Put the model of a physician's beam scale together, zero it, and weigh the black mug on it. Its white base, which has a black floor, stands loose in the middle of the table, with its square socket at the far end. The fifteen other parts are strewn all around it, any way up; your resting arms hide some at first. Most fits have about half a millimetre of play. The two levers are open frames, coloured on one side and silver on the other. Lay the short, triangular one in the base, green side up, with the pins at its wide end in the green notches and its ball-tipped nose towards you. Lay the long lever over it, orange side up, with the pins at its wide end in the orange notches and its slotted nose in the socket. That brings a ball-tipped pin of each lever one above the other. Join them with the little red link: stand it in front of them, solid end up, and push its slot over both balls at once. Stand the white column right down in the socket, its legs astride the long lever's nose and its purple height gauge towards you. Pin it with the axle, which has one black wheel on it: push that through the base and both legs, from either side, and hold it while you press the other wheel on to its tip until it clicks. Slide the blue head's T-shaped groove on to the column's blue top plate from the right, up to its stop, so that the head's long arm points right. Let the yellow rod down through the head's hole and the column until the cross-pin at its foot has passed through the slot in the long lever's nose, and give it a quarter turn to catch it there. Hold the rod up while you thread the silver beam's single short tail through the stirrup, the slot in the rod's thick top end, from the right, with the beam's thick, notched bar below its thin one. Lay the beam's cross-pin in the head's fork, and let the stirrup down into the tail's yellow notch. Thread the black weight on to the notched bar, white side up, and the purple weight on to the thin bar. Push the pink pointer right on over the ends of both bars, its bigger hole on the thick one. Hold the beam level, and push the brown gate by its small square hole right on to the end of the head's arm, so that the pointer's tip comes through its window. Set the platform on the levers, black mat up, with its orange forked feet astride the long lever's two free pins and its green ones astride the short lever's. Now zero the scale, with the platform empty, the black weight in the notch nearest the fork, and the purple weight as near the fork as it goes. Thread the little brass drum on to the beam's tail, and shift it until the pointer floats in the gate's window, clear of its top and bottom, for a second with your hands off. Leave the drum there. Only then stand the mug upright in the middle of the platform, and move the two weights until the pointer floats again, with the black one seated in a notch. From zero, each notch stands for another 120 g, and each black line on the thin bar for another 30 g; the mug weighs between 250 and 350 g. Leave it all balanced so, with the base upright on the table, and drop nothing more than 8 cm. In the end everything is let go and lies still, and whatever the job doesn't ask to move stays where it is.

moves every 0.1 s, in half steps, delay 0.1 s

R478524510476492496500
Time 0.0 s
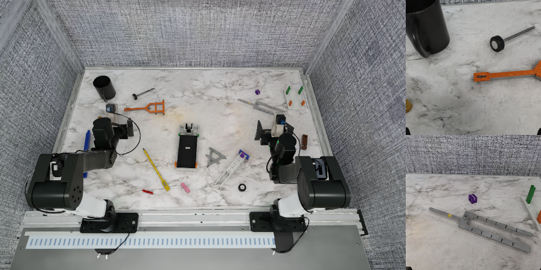C561 R573701381492519598600500508092 L413709388492545589600506506093

R454548518453482490500
R431530518444474486500
R417512508443468482500
R403524482434460478484
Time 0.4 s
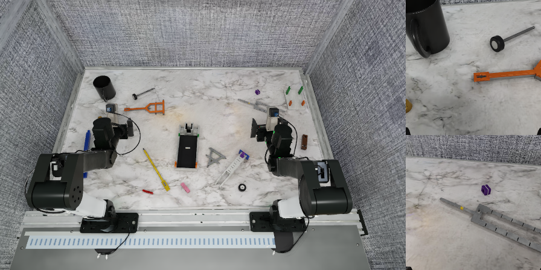C561 R566701386485533593599498516092 L413709388492545589600506506093

R392544465426454474484
R391572437417448468469
R393586415415446464477
R404592388413444461467
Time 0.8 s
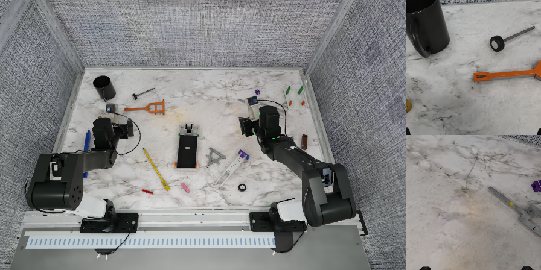C561 R547700386470559575592495540060 L413709388492545589600506506093

R415582372415444460478
R427554364422444460486
R435534363427444461500
R452518378441450467500
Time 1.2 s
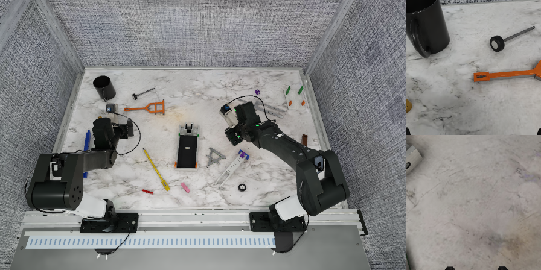C561 R530709373467586540575498566032 L413709388492545589600506506093

R467512393451458472500
R491510423464474481500
R502510448474486486500
R510508467483492492500
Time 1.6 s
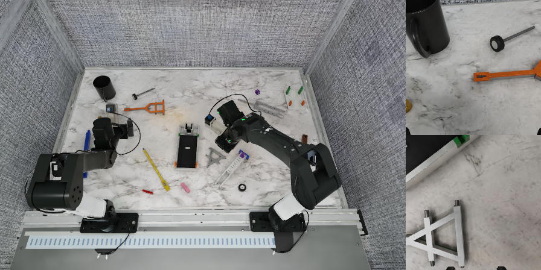C561 R522710361472594517561504579031 L413709388492545589600506506093

R508504478487494494500
R505502485491496497500
R501500487492496498500
R501502490494496499500
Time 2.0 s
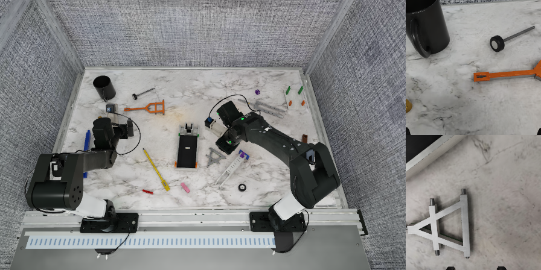C561 R523710359474596512560506580031 L413709388492545589600506506093

R500502493
R500500496
hold
hold
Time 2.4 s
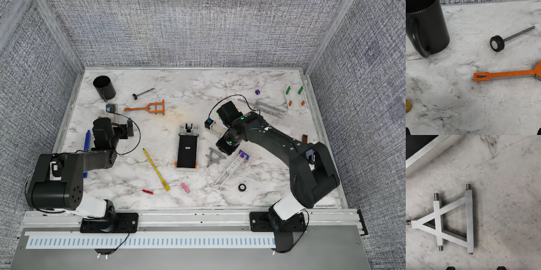C561 R523710358474596510559508580031 L413709388492545589600506506093

hold
hold
R490524507
R480544510502498503500
R480546510
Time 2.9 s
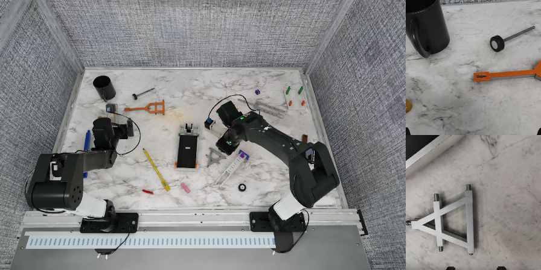C561 R523711359474596510559508581031 L413709388492545589600506506093

R483548504501496502500
R487544501
R488536500
R493534497
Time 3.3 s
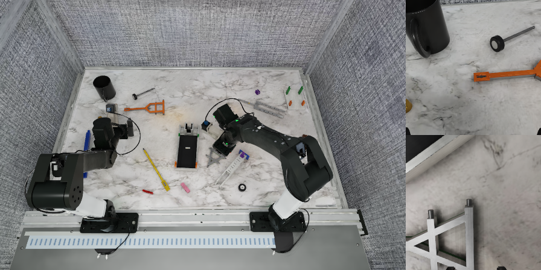C561 R521718360474596509558508581031 L413709388492545589600506506093

R495532496500500500500
R497526495
R500520493
R500514493
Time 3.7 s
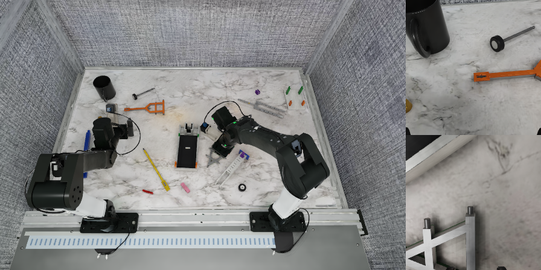C561 R520721360473596509557508582031 L413709388492545589600506506093

R503512493
R503512493
R503512491
R503510493
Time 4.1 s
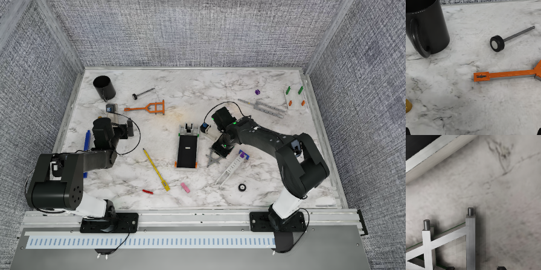C561 R520721360473596509557508582031 L413709388492545589600506506093

R499512498
R494512506
R494514506
R495518503
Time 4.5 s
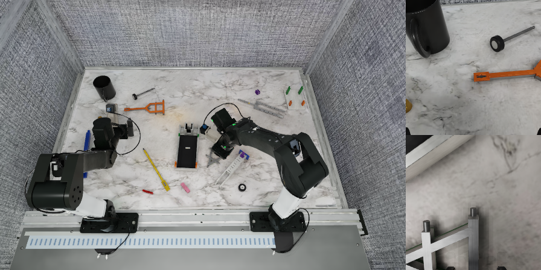C561 R519723360474596509557508582031 L413709388492545589600506506093

R497516502
R498516501
R498512501
R499506503
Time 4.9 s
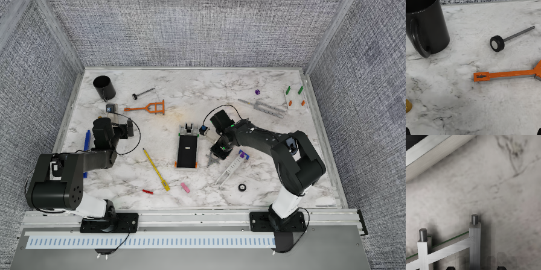C561 R519726360474596509556508582031 L413709388492545589600506506093

hold
hold
hold
R501504502
R501506502
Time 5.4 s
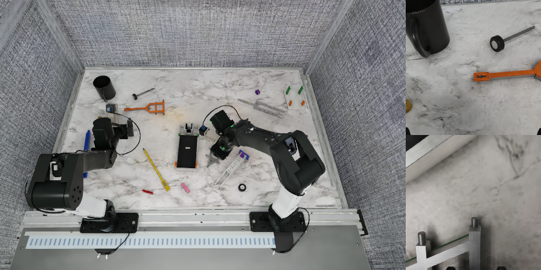C561 R519726360473596509556508582031 L413709388492545589600506506093

R501508502
R503508501
R502508499
R502508499
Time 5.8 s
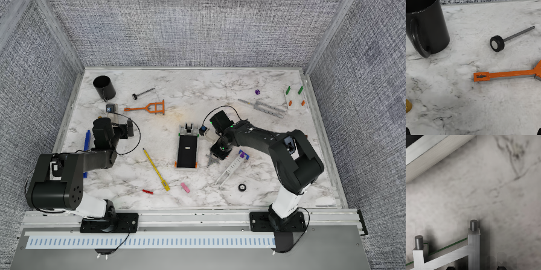C561 R518727360473596509557508582031 L413709388492545589600506506093

R503508501
R500500500
hold
R500498500
R502496499
R502494499
R502492499
R502490499
R503490498
R503488498
R503488498
R503488498500500500470
R502488499500500500470
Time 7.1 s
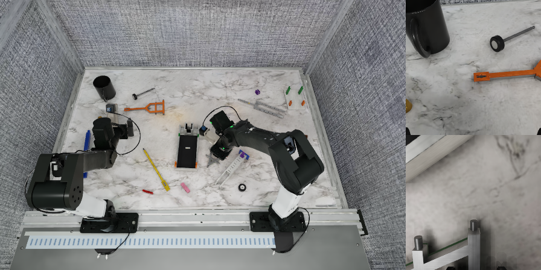C561 R519727360473596509557508582021 L413709388492545589600506506093

R502488499500500500489
R500488500501500502494
R500488500501500502494
R500488500501500502494
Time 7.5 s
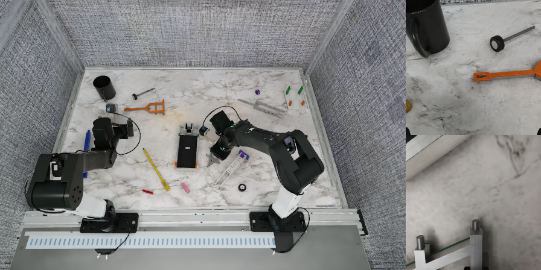C561 R519727360474596509557508582007 L413709388492545589600506506093

R498488504
R497490507
R495492508
R493494507
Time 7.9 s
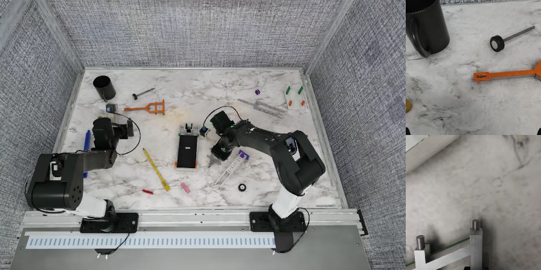C561 R519726359475596507557509581007 L413709388492545589600506506093

R493494507
R494496506
R496498505
R498498504
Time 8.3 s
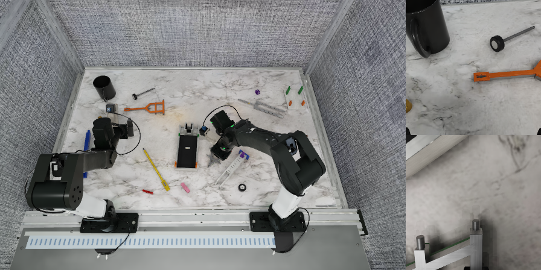C561 R519726359474596508557509582008 L413709388492545589600506506093

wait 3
R498472501 L533502507488508477492
R497444499502498503493 L566504514475518454492
R492404524516504518493 L597476525467522433484
R488380544529510534493 L618452528465526420488
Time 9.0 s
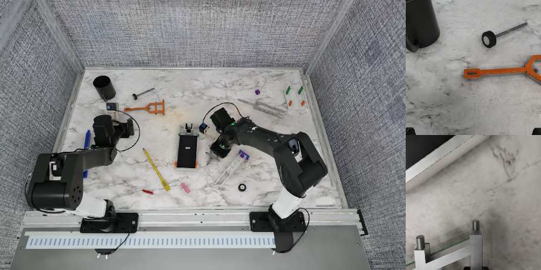C561 R518720361471595511557508582008 L417710390500551586600496502082

R476374563538522552493 L628438510457524416483
R463374579544530564493 L628434489447524415488
R441392578540534577493 L624428463439522416483
R431408571533534584493 L621418448435520418489
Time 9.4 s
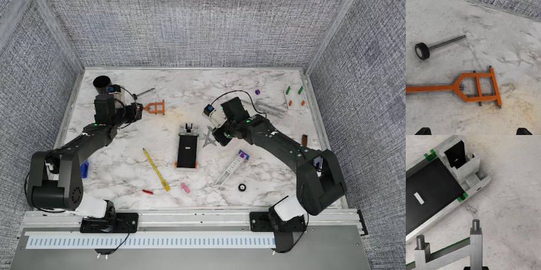C561 R515698370450580535563506578008 L434699397531556576591458494060

R430404557525530591493 L612410430430518421484
R431384552525526598493 L608400416428516425489
R439354535527518604493 L596390405426516429485
R448332519530512609493 L589384395424514435490
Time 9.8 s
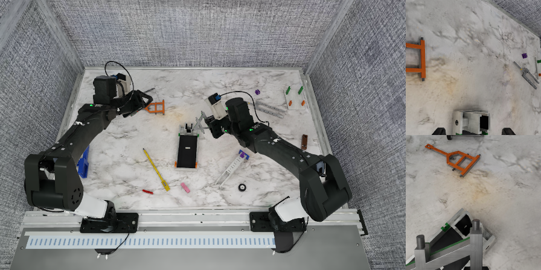C561 R507687377431551551569524569008 L451685392559558556569428503040

R462320493528502610493 L577378384422514438495
R473314472527494611493 L571376378423514443500
R489322450523486606493 L560376371423514447500
R503332434522480600493 L555376367423514450500
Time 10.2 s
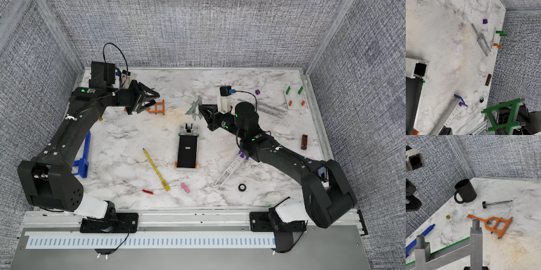C561 R503666376418507557553548570008 L463668379578553534547415525032

R485382448510476579493 L546376368426514455500
R459424467500474559493 L538376371431514459500
R463462483498482537493 L528396389443512468500
R477488498495490522494 L520416406454510473500
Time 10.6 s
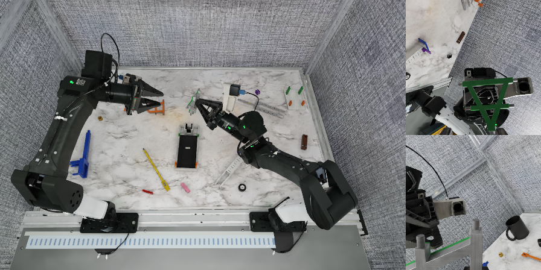C561 R500651369415474547525559577008 L471650363589543516532418548032

R497486502500498514494 L512448433466508481500
R500484504502500511494 L507468455478506488500
R502490506503502508494 L504478469486506493500
R500494507502502506494 L504482476491504494500
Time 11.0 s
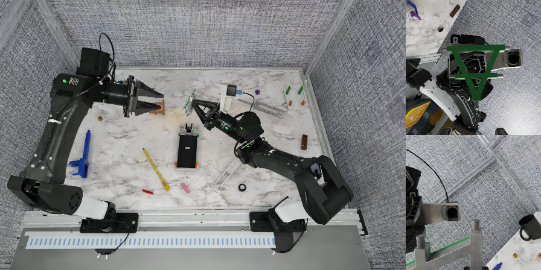C561 R498650368415471544519561577008 L472643356592538508527423558032

R500496507 L503482479494504494500
R500498507 L504486481494504494500
R500498504 L504486483497504495500
R502498503 L502488489
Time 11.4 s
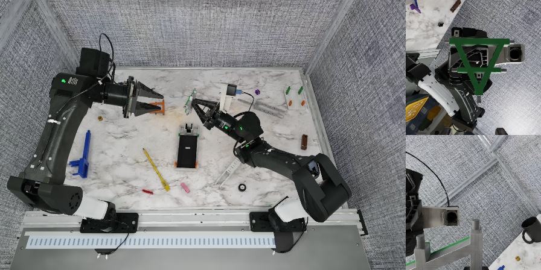C561 R498650369416469544517561577008 L473642354593537506526425560032

R502502503 L502490492
R502502503 L500494496
R501504502 L501496497
R501504502
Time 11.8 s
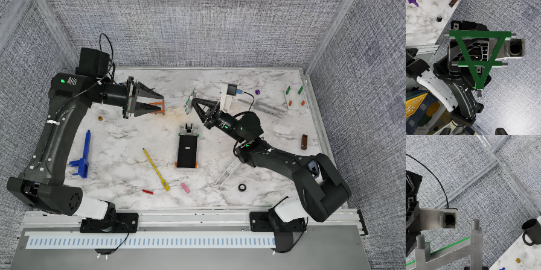C561 R498649369416468544517561577008 L473641353593536505526425561032

R501504502
hold
hold
R500504500
R500504500
R498504501
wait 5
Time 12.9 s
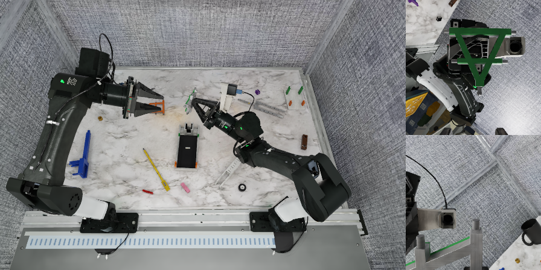C561 R498649369416468544518561577008 L473641352593536505526425560032

hold
hold
hold
hold
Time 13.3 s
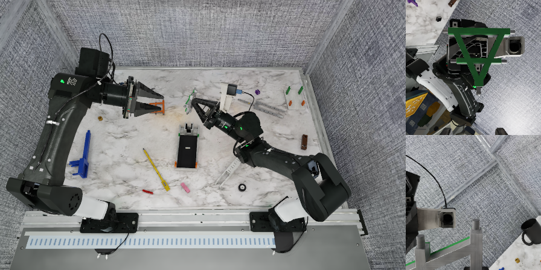C561 R498650369416468544518561577008 L473641353593536505526424560032

hold
hold
L524506508503498501500
L547510515
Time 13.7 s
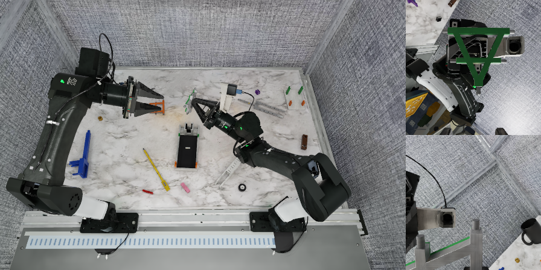C561 R498650369416468544518561577008 L473641353593536505526424560032

L546512516504498502500
L542518521
L536522522498496504500
L526526519497496502500
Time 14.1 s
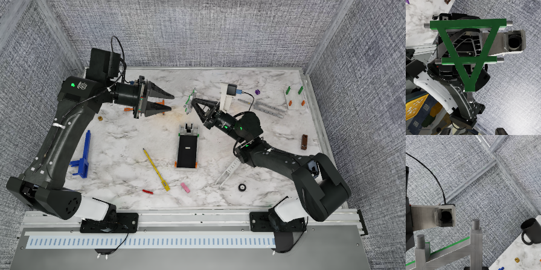C561 R498650369416469544518561577008 L481640353593535504527422557032

L525526513
L521532515493498504500
L516526511495498503500
L509520511
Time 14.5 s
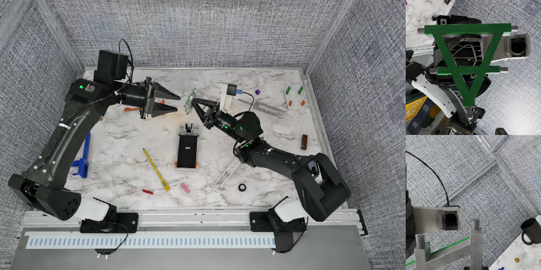C561 R498650369416469544518561577008 L485642353593536504527423557032

L503520515
L501522513495496503500
L500524512495498503500
L501522509495498503500
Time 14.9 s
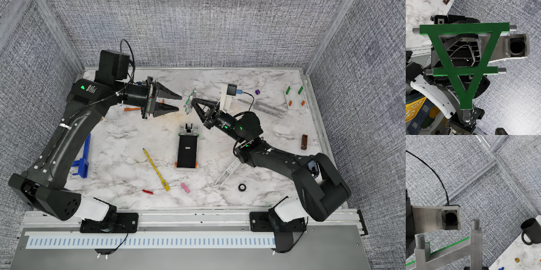C561 R498650369416469544518561577008 L486642353593536504527423557032

L509516511
L515514512498498501500
L519512511
L513508506
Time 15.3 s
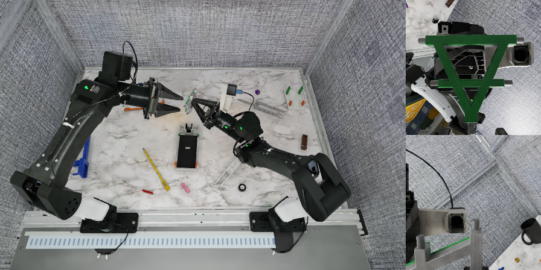C561 R498650369416469544518561577008 L487644354593537504527424559032

L512506504
L514508503
L516510499
L515506497
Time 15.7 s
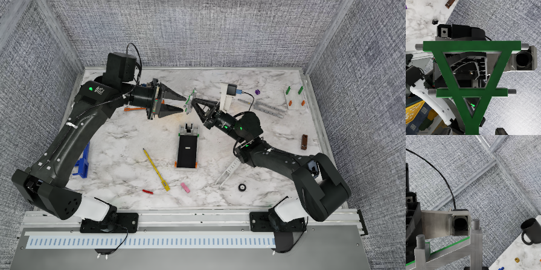C561 R498650369416469544518561577008 L489646354593537505527424559032

L509502499
L504498500
hold
hold
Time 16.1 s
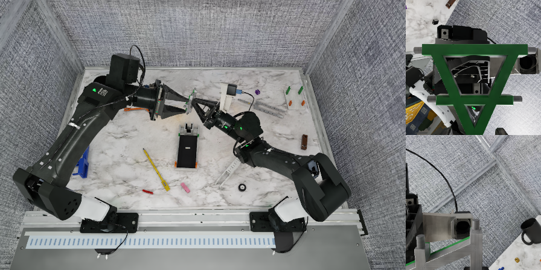C561 R498650369416469544518561577008 L490646355593537505527424559032

hold
hold
L499498498500502500468
L499498498500502500468
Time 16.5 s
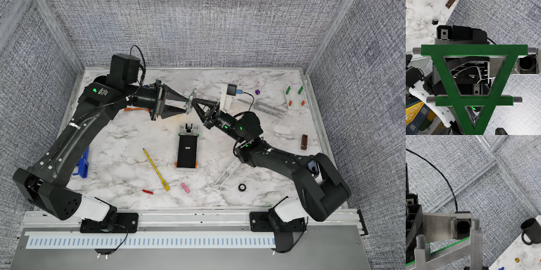C561 R498650369416469544518561577008 L490646355593537505527424559024

L499498498500502500486
L499498498500502500486
L499498498500502500486
hold
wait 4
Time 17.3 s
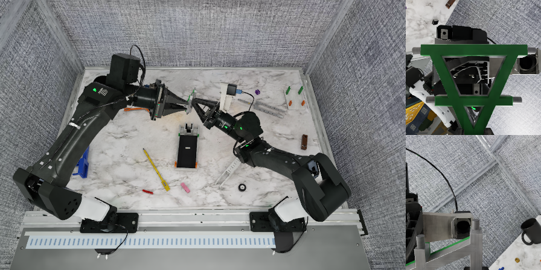C561 R498650369416468544518561577008 L490646355593537505527424559015

hold
hold
L501500497500502500514
L501500497500502500507
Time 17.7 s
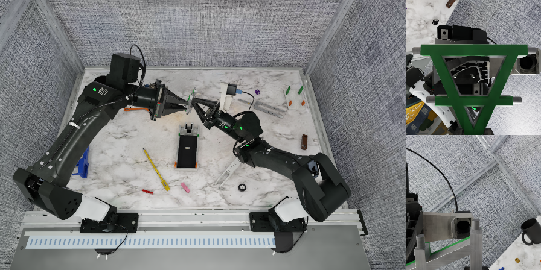C561 R498650369416468544518561577008 L490646354593537504528424559015

L502500499500500500505
L500498504
L502498506
L500498507
